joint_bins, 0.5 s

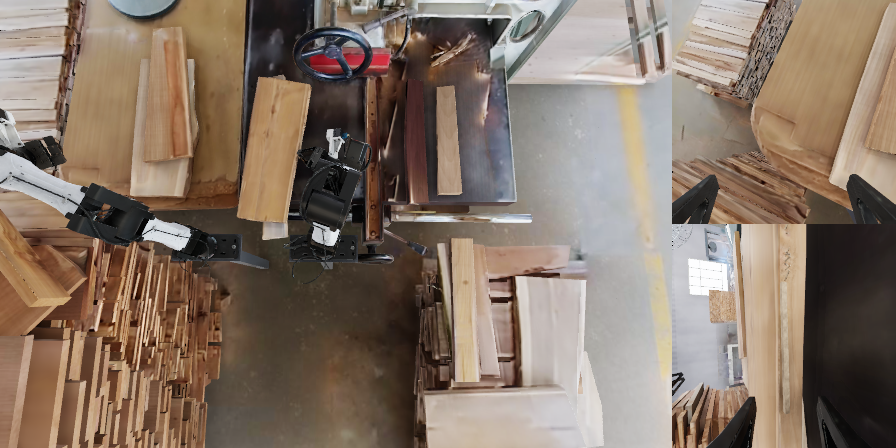R joints -19 95 25 5 -64 18, 284 -117 50, 47 79 -39, -7 -41 -91, 46. L joints 67 93 95 -61 18 41, 202 526 260, 47 34 -82, 39 -91 -15, 95. Camera -112 -217 1087, 17 0 -98, 1 -100 0

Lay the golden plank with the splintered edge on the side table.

139 149 109 206 122 170 124 128 128 128 128 128 128 255
